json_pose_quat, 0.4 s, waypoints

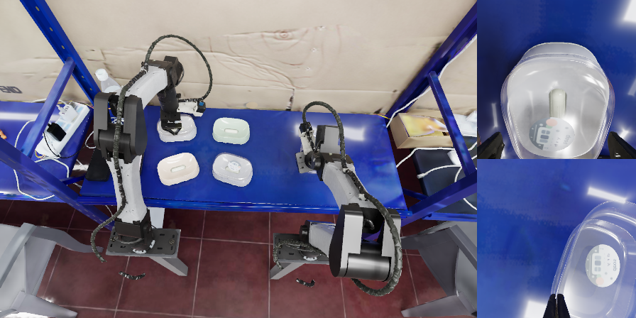R 282 -247 62, 55 8 -83, 26 -96 9, 3. L 406 206 63, 4 3 -100, -99 -15 -4, 92. Camera -164 -28 848, 48 0 -88, 4 -100 2
{"right": {"position": [0.282, -0.247, 0.062], "rotation": [0.003, 0.947, 0.140, 0.287], "gripper": 0.003}, "left": {"position": [0.406, 0.206, 0.063], "rotation": [0.024, -0.759, 0.651, -0.002], "gripper": 0.092}}

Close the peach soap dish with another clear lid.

{"right": {"position": [0.285, -0.237, 0.110], "rotation": [-0.064, 0.958, 0.094, 0.262], "gripper": 0.000}, "left": {"position": [0.401, 0.194, 0.118], "rotation": [0.028, -0.766, 0.632, -0.115], "gripper": 0.093}}
